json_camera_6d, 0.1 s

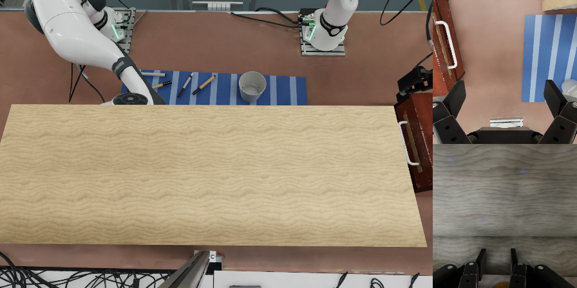R -173 213 708, 1 87 49, -100 0 2, 36. L 480 -106 620, 0 36 93, -100 -7 2, 88. Camera 1034, -1 -32 -95
{"right": {"position": [-0.173, 0.213, 0.708], "rotation": [-0.014, 0.493, -0.870, -1.000, -0.002, 0.015], "gripper": 0.036}, "left": {"position": [0.480, -0.106, 0.620], "rotation": [-0.073, 0.930, -0.361, -0.997, -0.069, 0.025], "gripper": 0.088}}

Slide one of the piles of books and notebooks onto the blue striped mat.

{"right": {"position": [-0.174, 0.183, 0.720], "rotation": [-0.007, 0.544, -0.839, -1.000, -0.006, 0.005], "gripper": 0.036}, "left": {"position": [0.480, -0.106, 0.619], "rotation": [-0.073, 0.930, -0.361, -0.997, -0.069, 0.025], "gripper": 0.088}}
